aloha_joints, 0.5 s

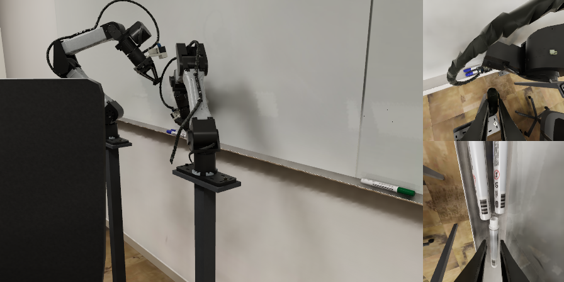R joints 62 134 107 -48 17 -29, 281 114 23, 37 7 -93, 93 -3 37, 24. L joints -46 45 64 -72 -13 -26, 158 200 251, 56 -27 -78, -30 -95 11, 18. Camera -624 -1083 330, 63 75 -22, 77 -64 0
[-0.803, 0.792, 1.121, -1.262, -0.220, -0.461, 0.19, 1.087, 2.336, 1.863, -0.845, 0.299, -0.506, 0.25]

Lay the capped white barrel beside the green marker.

[-0.803, 0.792, 1.121, -1.262, -0.220, -0.461, 0.00, 1.078, 2.360, 1.857, -0.874, 0.273, -0.489, 0.13]
